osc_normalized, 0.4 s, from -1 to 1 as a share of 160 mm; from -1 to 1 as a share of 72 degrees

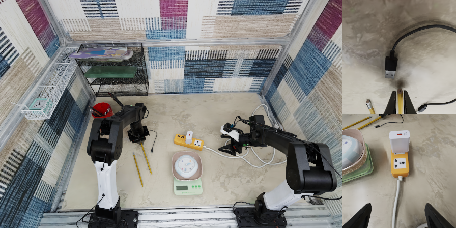R 311 -194 97, 25 76 -60, 94 -35 -4, 75. L 370 221 23, -6 -3 -100, 34 -94 1, 10. Camera -140 62 875, 64 -1 -77, -3 -100 -1

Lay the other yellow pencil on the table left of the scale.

[0.000, 0.000, 0.000, 0.000, 0.000, 0.000, -0.66, -0.004, 0.000, 0.001, 0.001, 0.002, 0.001, 0.51]
